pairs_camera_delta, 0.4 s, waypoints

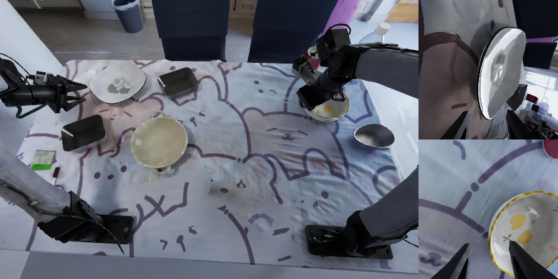R 317 -124 664, 8 16 98, 87 -49 0, 48. L -426 -156 699, 54 -23 81, 41 -77 -49, 44. Camera 617, -3 -46 -89

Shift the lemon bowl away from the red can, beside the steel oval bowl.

R: position x=+8 y=+23 z=+45 rotation rx=-1.9 ry=-0.1 rz=+0.4 grip=-1 | L: position x=+17 y=+2 z=+39 rotation rx=-0.9 ry=-1.0 rz=+0.1 grip=-1
